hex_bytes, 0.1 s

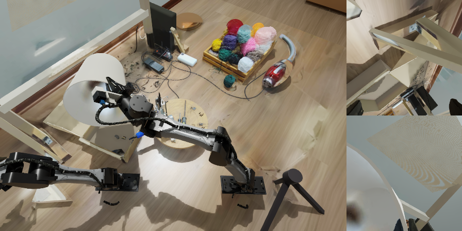R -242 509 449, -62 -27 74, 68 -66 33, 8. L -701 783 206, -6 77 64, -62 -53 57, 93. Camera 1076, -1 86 51, 100 1 0

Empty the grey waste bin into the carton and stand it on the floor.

8B681F7298F77CF8EAFFF800800800800800800000
